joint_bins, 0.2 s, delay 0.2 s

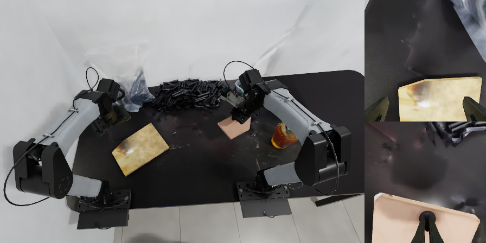R joints 12 79 61 -57 -6 -28, 272 -231 141, 23 17 -96, 65 -76 2, 7. L joints -14 81 61 -59 -10 -45, 275 273 131, 24 12 -96, 53 -85 3, 92. Camera -166 12 858, 51 -3 -86, -6 -100 -1

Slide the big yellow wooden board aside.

125 129 129 127 127 124 0 126 131 125 133 128 122 255
